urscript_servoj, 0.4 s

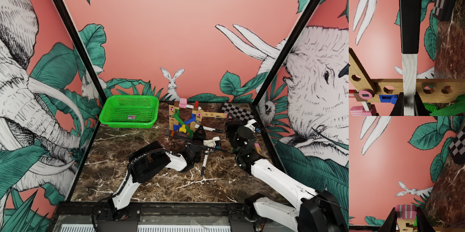R joints 23 63 33 26 23 80, 372 -223 282, 100 -2 -6, -7 -20 -98, 26. L joints -58 123 65 60 -44 92, 379 -95 175, 97 -25 -1, -1 1 -100, 13. Camera -122 54 879, 64 0 -77, 1 -100 1
servoj([0.4044, 1.1051, 0.5840, 0.4605, 0.4043, 1.3932]) # right
rq_move(184) # right
servoj([-1.0202, 2.1546, 1.1324, 1.0482, -0.7726, 1.6084]) # left
rq_move(219) # left

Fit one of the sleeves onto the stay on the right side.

rq_move(255) # right
servoj([-1.0087, 2.1714, 1.1529, 1.0523, -0.7697, 1.6130]) # left
rq_move(255) # left
